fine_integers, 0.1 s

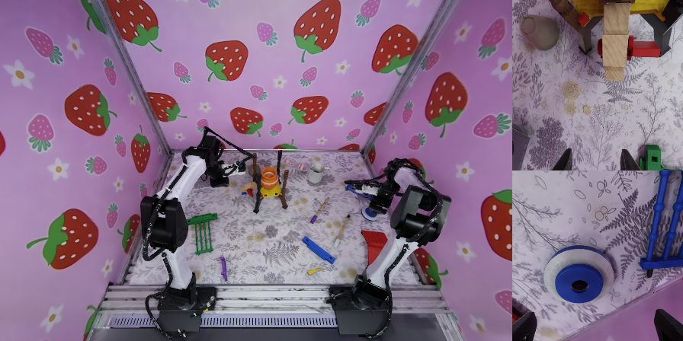R 354 -478 69, 5 -7 -100, 82 -57 8, 93. L 411 187 173, 27 -28 -92, -96 -18 -22, 38. Camera -124 55 882, 64 0 -77, 0 -100 -1
35385,-47840,6932,27070,14181,168,9329,41117,18705,17252,23087,-19836,6094,3765

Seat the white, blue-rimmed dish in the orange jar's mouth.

34258,-47217,5656,27579,14583,-493,9437,41108,18699,17254,23080,-19837,6105,3812
